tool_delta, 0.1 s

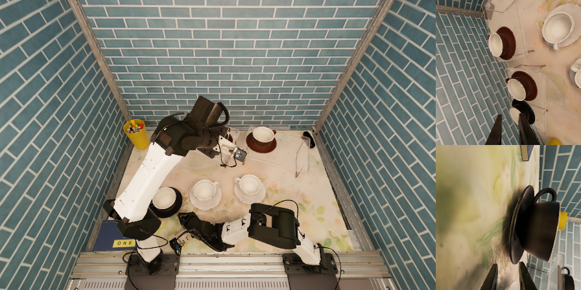R -158 858 311, -71 42 57, -33 -91 26, 26. L 22 483 429, 45 70 55, -44 72 -55, 18. Camera 892, 0 76 65, 100 0 0

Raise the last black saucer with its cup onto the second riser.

R498500503499499500501 L500500500500500500501
